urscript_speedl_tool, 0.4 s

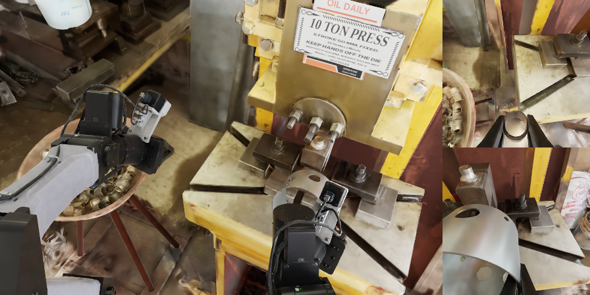R 187 612 356, 51 42 75, 83 -2 -55, 4. L -120 609 525, 47 65 59, 83 -11 -55, 26. Camera 757, 0 76 66, 100 0 0

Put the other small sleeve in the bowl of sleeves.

speedl(in_tool([-0.036, 0.113, -0.013, -0.10, -0.84, 0.21]), a=5) # right
rq_move(255) # right
speedl(in_tool([-0.069, -0.245, 0.092, 0.81, -0.22, -0.61]), a=5) # left
rq_move(214) # left
